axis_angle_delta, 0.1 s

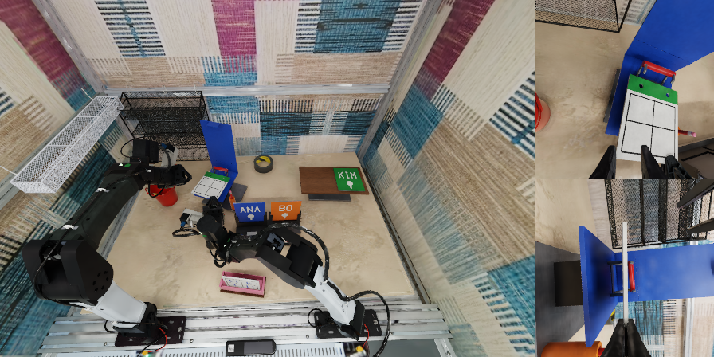R 395 143 132, 98 19 -5, 7 -9 99, 4. L 444 235 205, 58 -32 -75, -7 -94 34, 24. Camera -66 -59 784, 65 -1 -76, -3 -100 -1

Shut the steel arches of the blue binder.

right position: -0.1 0.1 -1.6; rotation: -0.86 0.50 0.03 1.3; gripper: 0.0
left position: 0.0 0.0 0.0; rotation: -0.84 0.19 -0.51 0.1; gripper: 2.4
